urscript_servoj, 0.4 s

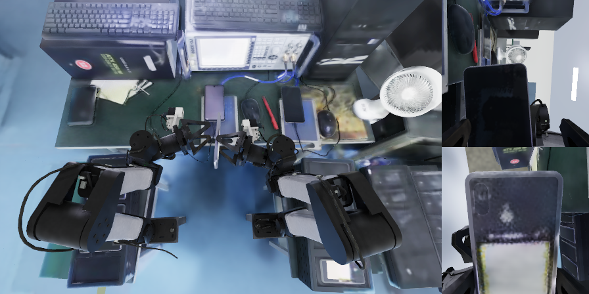R joints 12 88 11 69 -57 89, 251 -26 413, 35 93 -7, -12 -3 -99, 80. L joints -14 95 19 76 56 -92, 287 19 431, 34 -94 -2, 3 -1 100, 91. Camera 58 -6 997, 30 -3 -95, -4 -100 2
servoj([0.2084, 1.5292, 0.2006, 1.1969, -0.9947, 1.5458]) # right
rq_move(33) # right
servoj([-0.2410, 1.6616, 0.3366, 1.3336, 0.9726, -1.5981]) # left
rq_move(2) # left

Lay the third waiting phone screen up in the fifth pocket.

servoj([0.2075, 1.5128, 0.2103, 1.2777, -0.9963, 1.5543]) # right
rq_move(66) # right
servoj([-0.2472, 1.6520, 0.3360, 1.3390, 0.9757, -1.6019]) # left
rq_move(0) # left
